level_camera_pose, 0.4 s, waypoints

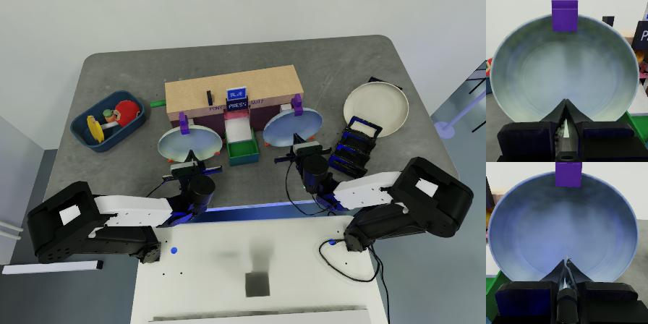R 157 700 462, -18 17 97, 98 -1 18, 0. L -162 700 403, -18 18 97, 98 0 18, 0. Camera 819, -1 88 47, 100 1 0
R539675365482517597598499518000 L459675351482518597598500518000

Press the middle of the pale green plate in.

R539675366482517597598499518000 L458675357483517597598500517000
